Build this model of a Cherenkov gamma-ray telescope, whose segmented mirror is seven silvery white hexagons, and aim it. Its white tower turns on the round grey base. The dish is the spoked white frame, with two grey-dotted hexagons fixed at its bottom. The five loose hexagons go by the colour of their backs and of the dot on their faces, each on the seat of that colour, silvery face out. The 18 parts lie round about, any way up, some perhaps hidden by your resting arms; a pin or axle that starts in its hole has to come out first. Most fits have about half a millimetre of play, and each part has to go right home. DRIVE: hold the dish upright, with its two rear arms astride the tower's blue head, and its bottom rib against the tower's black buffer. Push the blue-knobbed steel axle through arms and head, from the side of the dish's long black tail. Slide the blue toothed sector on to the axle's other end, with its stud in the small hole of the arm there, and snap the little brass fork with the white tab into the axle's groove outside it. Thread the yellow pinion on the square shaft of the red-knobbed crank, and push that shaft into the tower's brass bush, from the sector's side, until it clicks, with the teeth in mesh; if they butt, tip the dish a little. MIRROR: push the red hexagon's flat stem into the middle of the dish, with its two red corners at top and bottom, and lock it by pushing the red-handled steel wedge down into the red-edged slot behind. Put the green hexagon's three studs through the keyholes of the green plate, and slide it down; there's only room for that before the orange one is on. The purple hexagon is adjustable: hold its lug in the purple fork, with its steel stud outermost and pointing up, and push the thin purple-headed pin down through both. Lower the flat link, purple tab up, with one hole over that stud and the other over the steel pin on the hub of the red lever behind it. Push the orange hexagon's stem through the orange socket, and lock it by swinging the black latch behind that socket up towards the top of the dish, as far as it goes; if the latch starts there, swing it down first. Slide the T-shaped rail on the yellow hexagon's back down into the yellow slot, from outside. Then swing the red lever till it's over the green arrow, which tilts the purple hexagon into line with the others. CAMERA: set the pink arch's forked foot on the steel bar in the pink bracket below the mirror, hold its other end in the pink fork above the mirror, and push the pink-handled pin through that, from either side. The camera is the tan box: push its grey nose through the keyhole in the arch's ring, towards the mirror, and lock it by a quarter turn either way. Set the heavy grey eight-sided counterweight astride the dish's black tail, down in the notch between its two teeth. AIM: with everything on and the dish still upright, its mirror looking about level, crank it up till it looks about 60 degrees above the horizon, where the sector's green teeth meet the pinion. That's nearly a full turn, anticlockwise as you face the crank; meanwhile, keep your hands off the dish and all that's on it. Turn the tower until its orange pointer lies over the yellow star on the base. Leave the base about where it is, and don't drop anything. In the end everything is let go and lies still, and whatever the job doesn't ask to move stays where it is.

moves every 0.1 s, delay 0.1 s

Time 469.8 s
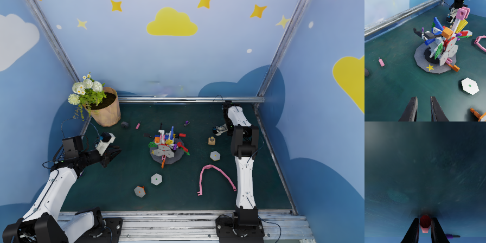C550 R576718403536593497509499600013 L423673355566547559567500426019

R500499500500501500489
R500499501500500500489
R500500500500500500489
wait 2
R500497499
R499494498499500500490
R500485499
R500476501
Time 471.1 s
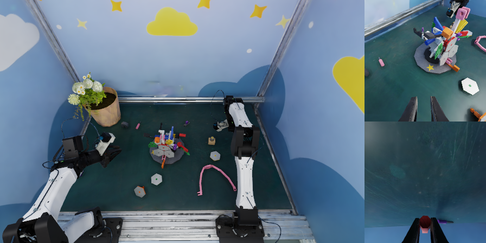C550 R576710405536593499509497600012 L423673355566547559567500426019

R499507494
R500504497
hold
R500499502
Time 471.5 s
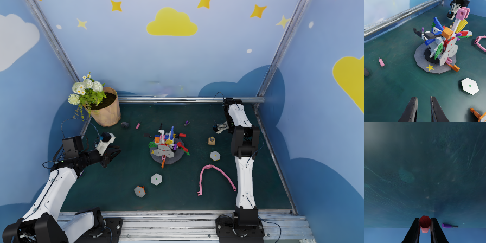C550 R576712403536593496509501600012 L423673355566547559567500426019

R500498502
R500498502
R500496502
R500496502
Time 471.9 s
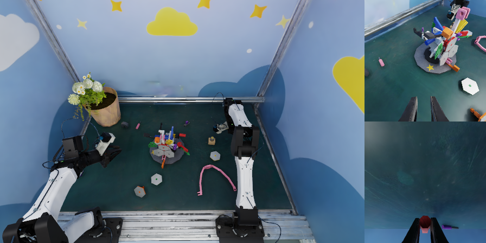C550 R576713403536593496509500600012 L423673355566547559567500426019

R500496501
R500496501
R500496501
R500498500
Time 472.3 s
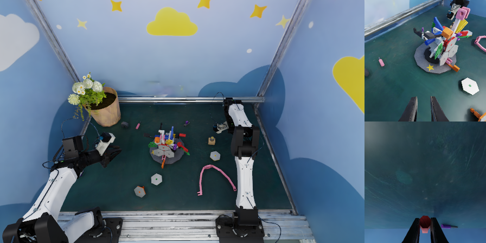C550 R576712403536593497509500600012 L423673355566547559567500426019

hold
hold
hold
hold
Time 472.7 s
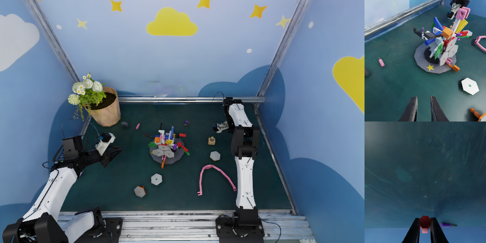C550 R576711404536593498509499600012 L423673355566547559567500426019

hold
R495492495498499505490
R489483491496498509490
R472468489499497521490
R458455491503496531490
R444447488507495539490
